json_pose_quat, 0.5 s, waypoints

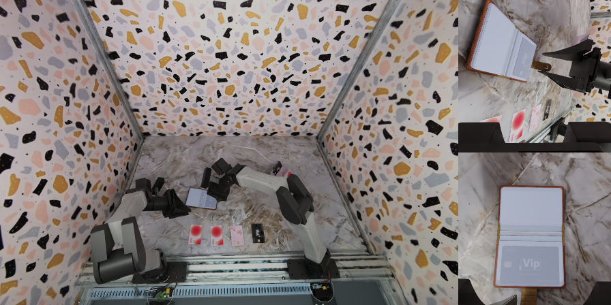R 315 73 35, 7 50 -86, 99 -12 1, 42. L 201 209 114, 27 -79 -55, 20 -52 83, 22. Camera -133 61 883, 66 -4 -75, -3 -100 3
{"right": {"position": [0.315, 0.073, 0.035], "rotation": [0.169, -0.723, -0.641, -0.197], "gripper": 0.042}, "left": {"position": [0.201, 0.209, 0.114], "rotation": [0.467, 0.868, 0.154, 0.072], "gripper": 0.022}}

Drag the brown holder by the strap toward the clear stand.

{"right": {"position": [0.308, 0.069, 0.020], "rotation": [0.169, -0.731, -0.634, -0.186]}}
